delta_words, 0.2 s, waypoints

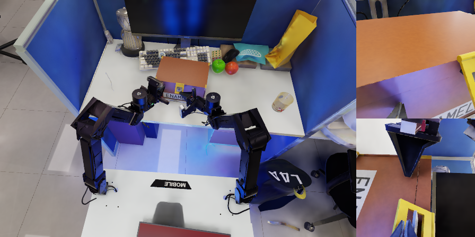R 32 777 564, -79 13 61, -9 -99 8, 0. L -60 788 611, 55 18 82, 83 -2 -55, 0. Camera 908, 2 88 48, 100 -2 0

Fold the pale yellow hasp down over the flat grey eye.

R right 4 down 13 away 9 tipnear 1 open 1 L down 4 away 4 tipnear 1 ccw 1 tipleft 1 open 1
